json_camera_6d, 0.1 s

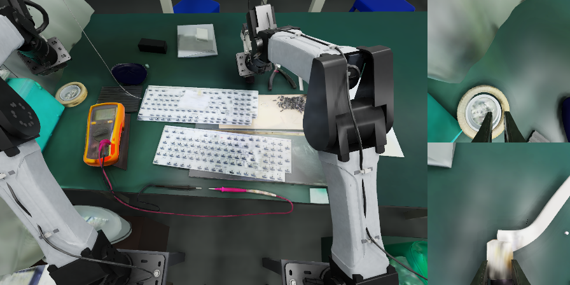R 112 -249 685, -9 -12 99, 98 -21 7, 24. L -476 -235 618, -33 -5 94, 80 -54 25, 14. Camera 530, -4 -46 -89
{"right": {"position": [0.112, -0.249, 0.685], "rotation": [-0.196, -0.971, -0.136, 0.976, -0.206, 0.068], "gripper": 0.024}, "left": {"position": [-0.476, -0.235, 0.618], "rotation": [-0.497, -0.841, -0.212, 0.804, -0.539, 0.252], "gripper": 0.014}}

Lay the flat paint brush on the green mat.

{"right": {"position": [0.107, -0.247, 0.697], "rotation": [-0.191, -0.970, -0.149, 0.978, -0.201, 0.061], "gripper": 0.000}, "left": {"position": [-0.476, -0.235, 0.618], "rotation": [-0.497, -0.841, -0.212, 0.804, -0.538, 0.252], "gripper": 0.013}}
